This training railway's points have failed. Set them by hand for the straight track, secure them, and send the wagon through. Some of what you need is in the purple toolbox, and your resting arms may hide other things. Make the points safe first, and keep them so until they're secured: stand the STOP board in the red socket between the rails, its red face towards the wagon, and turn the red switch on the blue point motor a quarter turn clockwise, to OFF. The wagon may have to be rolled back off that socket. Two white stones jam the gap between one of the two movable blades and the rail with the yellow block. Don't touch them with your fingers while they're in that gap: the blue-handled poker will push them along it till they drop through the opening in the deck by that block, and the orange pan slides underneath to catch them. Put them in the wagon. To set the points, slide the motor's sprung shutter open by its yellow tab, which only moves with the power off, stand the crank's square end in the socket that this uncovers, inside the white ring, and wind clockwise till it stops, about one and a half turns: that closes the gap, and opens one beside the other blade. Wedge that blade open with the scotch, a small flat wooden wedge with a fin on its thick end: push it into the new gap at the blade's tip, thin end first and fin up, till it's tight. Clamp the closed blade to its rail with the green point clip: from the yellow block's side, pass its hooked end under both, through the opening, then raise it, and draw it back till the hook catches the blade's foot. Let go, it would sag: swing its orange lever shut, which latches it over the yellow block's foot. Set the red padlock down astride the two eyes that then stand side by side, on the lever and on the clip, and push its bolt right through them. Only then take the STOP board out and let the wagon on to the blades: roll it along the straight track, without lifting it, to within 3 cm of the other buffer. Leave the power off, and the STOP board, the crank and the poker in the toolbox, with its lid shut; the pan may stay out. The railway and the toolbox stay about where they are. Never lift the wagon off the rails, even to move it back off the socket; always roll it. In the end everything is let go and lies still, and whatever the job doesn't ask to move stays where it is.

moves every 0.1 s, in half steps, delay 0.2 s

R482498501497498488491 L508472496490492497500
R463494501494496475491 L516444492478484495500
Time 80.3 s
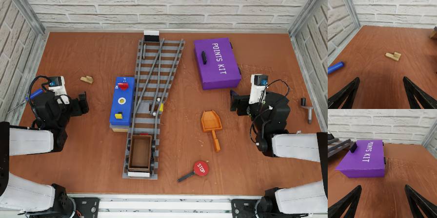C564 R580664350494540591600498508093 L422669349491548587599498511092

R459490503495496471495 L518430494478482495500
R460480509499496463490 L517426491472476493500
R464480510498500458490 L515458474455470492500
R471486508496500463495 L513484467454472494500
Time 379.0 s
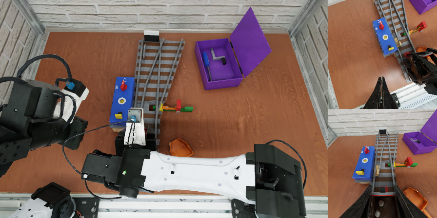C564 R490646307503553585600501496048 L453632305520586547593499462000

R514442508497500498500
R525430520492500497500
R536422529488498496500
R527446521487498497500
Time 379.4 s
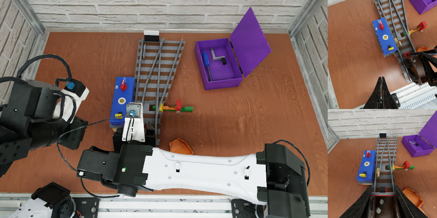C564 R491638308503553585600502496048 L453632305520586547593499462000

R531472525484494498500
R538496533481492495500
R547504544478488495500
R530506536483490499500
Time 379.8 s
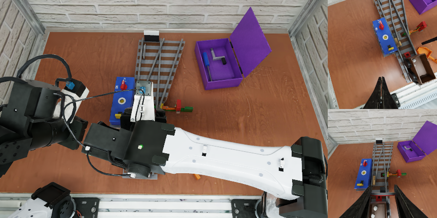C564 R498627314505555583600501494048 L453632305520586547593499462000

R523510536482488504500
R519516538482486504500
R528522548479486504500
R519514540483488505500
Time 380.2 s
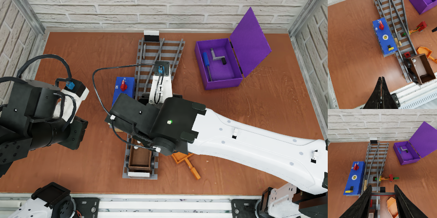C564 R508625322506561579600497494048 L453632305520586547593499462000

R515512540484486508500
R513514541484484508500
R526516551483484509500
R515512542487486507500
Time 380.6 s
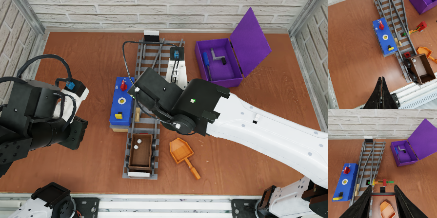C564 R517626330506566575600496496048 L453632305520586547593499462000

R511512541487484510500 L524502496497496500500
R508514545487482510500 L549504490496494502500
R522514556484482510500 L568506488493488502500
R514512547487486510500 L544502496496482502500
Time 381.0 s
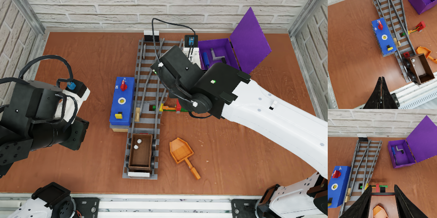C564 R525627337505571570600495497048 L456632303521586546592499461000

R508510545489482511500 L540496504499474502500
R504510549489480511500 L543492503500472500500
R514510562489480511500 L560488499500474500500
R507508556491484511500 L542490502500476500500
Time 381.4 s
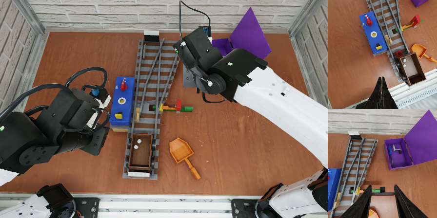C564 R534629344506576565600494498048 L465635301518589541592499461000

R501518557490482510500 L539492503502474501500
R501526560487482510500 L546492500502476501500
R514530570484482510500 L562494496500478503500
R509526556488486509500 L546496500500480503500
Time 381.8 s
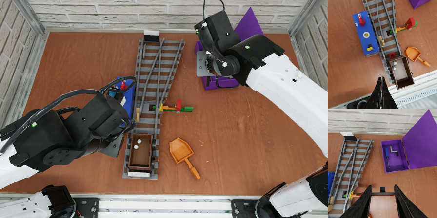C564 R542629351504579561600495500048 L474636299516590541594499467000

R509528553487482507500 L534504502500480503500
R509530553485480509500 L529508502502480501500
R519532566485482509500 L540516501500482503500
R515532552487486507500 L532512502502488501500
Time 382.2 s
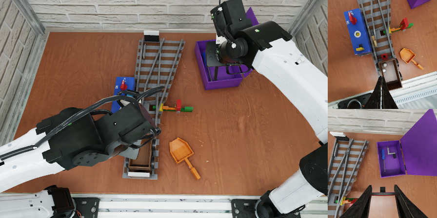C564 R550631360502583556600496504048 L485637297512591540596499473000

R513536551485484509500 L525514507504490501500
R513536554484482508500 L517518511507492498500
R520540565483482509500 L518530509506494499500
R516540551485486509500 L512530507505494504500
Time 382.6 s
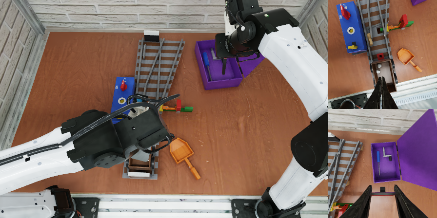C564 R558634368502586552600495505048 L489640296510592538597500476000

R510560539483486509500 L507520508505494504500
R501572534481486508500 L502508507505496504500
R491566534485486509500 L497504508505496504500
R486574527487488510500 L495504506503496505500
